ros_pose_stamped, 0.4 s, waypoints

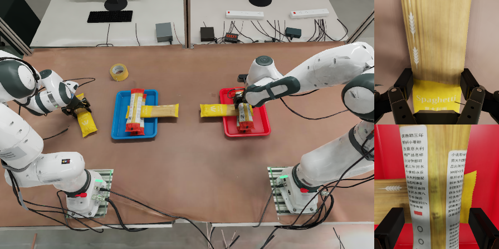R 407 -317 81, 0 -1 -100, 0 -100 1, 82. L 428 652 16, -1 0 -100, 47 -88 0, 69. Camera -184 5 1073, 44 1 -90, -2 -100 -2
right_pose: {position: {x: 0.4073, y: -0.3169, z: 0.0808}, orientation: {x: 1.000, y: -0.001, z: -0.001, w: 0.004}}
right_gripper: {position: 0.0824}
left_pose: {position: {x: 0.4283, y: 0.6524, z: 0.0157}, orientation: {x: 0.971, y: 0.240, z: -0.005, w: 0.001}}
left_gripper: {position: 0.0689}

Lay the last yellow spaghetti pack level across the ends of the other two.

right_pose: {position: {x: 0.4071, y: -0.3655, z: 0.1979}, orientation: {x: 1.000, y: 0.000, z: 0.002, w: 0.001}}
right_gripper: {position: 0.0826}
left_pose: {position: {x: 0.4297, y: 0.6020, z: 0.1377}, orientation: {x: 0.980, y: 0.199, z: 0.000, w: -0.002}}
left_gripper: {position: 0.0296}
